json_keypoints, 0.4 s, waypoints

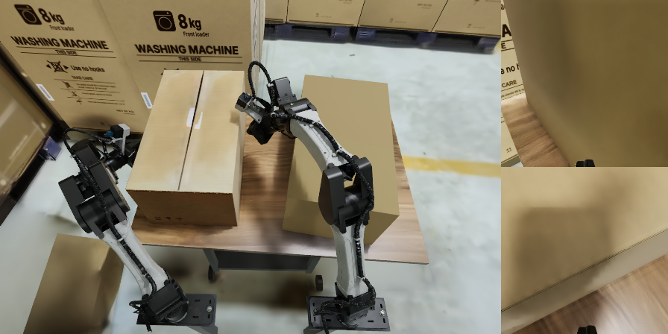R 490 39 181, 33 61 -72, 88 -48 -1, 0. L 488 392 131, 78 -62 -12, -62 -78 2, 0. Camera -117 5 891, 55 3 -83, 3 -100 -2
{"right": {"points": [451.2, -33.9, 267.8, 481.4, 44.2, 181.4, 499.0, 34.6, 181.2]}, "left": {"points": [395.2, 466.5, 144.8, 482.1, 384.2, 131.0, 494.6, 399.9, 130.6]}}

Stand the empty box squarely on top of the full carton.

{"right": {"points": [453.0, -29.6, 255.2, 482.5, 46.4, 166.5, 500.0, 36.6, 166.2]}, "left": {"points": [396.5, 460.0, 138.4, 483.1, 377.4, 124.8, 495.6, 393.0, 124.3]}}
